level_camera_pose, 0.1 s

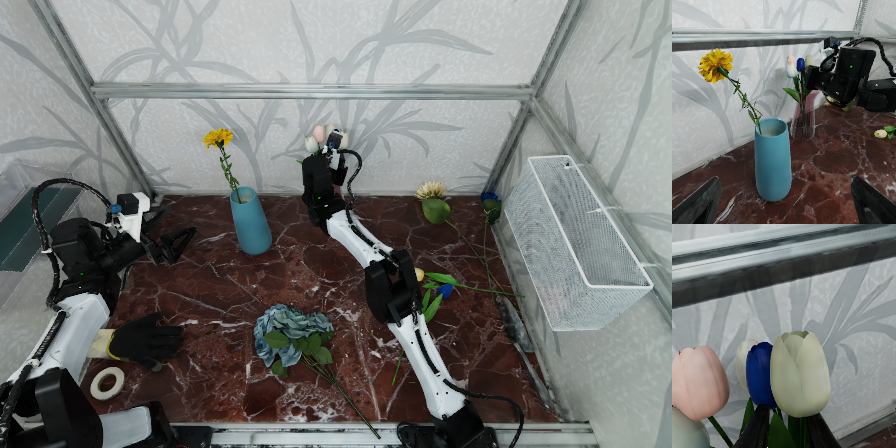R 1 622 776, 29 -1 96, 94 20 -28, 23. L -344 586 494, 65 10 76, 76 -2 -65, 95. Camera 885, 0 77 64, 100 0 0
R500656444529499596594520472023 L414647373565510576576498435095

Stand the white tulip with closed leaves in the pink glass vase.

R500655443529500596594519471023 L414647373564510576576498435095
